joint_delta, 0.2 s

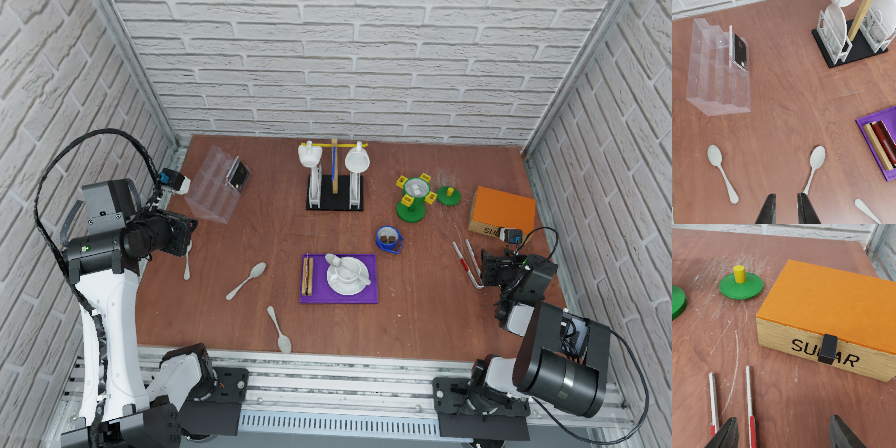R joints -23 76 12 35 -21 -14, 321 -376 84, 89 0 -45, 3 -100 6, 54. L joints 18 55 69 -63 24 26, 250 312 289, 68 -20 -70, -29 -96 -1, 14. Camera -150 -5 932, 54 3 -84, 4 -100 -1

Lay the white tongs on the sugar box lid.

R451454504276392353502 L500500500500500500501
